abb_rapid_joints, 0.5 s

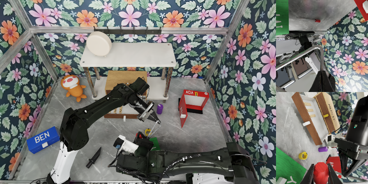R joints 84 75 52 -40 64 -3, 180 -54 206, 91 11 -39, 40 -41 82, 23. L joints -44 125 117 -57 58 -91, 251 -145 216, -44 -76 -48, 65 -64 41, 5. Camera -130 -44 883, 64 -1 -76, 0 -100 1
T_ROB_R: MoveAbsJ [84.5,74.8,52.0,-40.2,64.1,-2.7], vmax, fine, tool0;
T_ROB_R: g_MoveTo 23.3;
T_ROB_L: MoveAbsJ [-44.4,125.1,117.5,-56.8,58.2,-90.7], vmax, fine, tool0;
T_ROB_L: g_MoveTo 5.2;

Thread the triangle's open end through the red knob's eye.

T_ROB_R: MoveAbsJ [84.0,74.1,52.6,-40.5,63.7,-3.7], vmax, fine, tool0;
T_ROB_R: g_MoveTo 13.0;
T_ROB_L: g_MoveTo 0.0;
